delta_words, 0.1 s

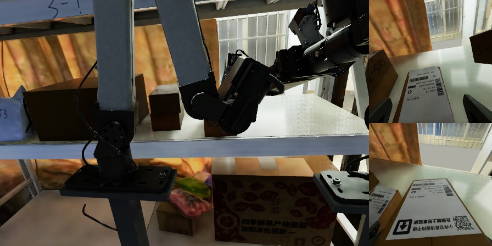R 251 88 529, -15 38 91, 99 1 16, 82. L 91 150 533, 8 11 99, 98 15 -9, 91. Camera 236, -3 35 94, 100 9 0

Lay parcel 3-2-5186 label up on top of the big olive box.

R right 0 tipaway 0 close 41 L left 7 down 12 away 1 tipleft 2 open 1
